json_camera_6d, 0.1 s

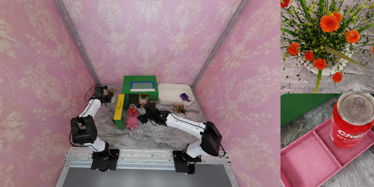R 2 172 784, -57 12 81, 59 -64 50, 71. L -303 45 914, 2 -1 100, 100 1 -2, 49. Camera 889, 0 -63 -78
{"right": {"position": [0.002, 0.172, 0.784], "rotation": [-0.576, -0.763, -0.293, 0.587, -0.636, 0.501], "gripper": 0.071}, "left": {"position": [-0.303, 0.045, 0.914], "rotation": [0.011, -1.000, -0.011, 1.000, 0.012, -0.015], "gripper": 0.049}}

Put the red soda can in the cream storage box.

{"right": {"position": [0.004, 0.156, 0.801], "rotation": [-0.626, -0.728, -0.279, 0.535, -0.662, 0.525], "gripper": 0.088}, "left": {"position": [-0.303, 0.045, 0.915], "rotation": [0.011, -1.000, -0.010, 1.000, 0.012, -0.015], "gripper": 0.050}}
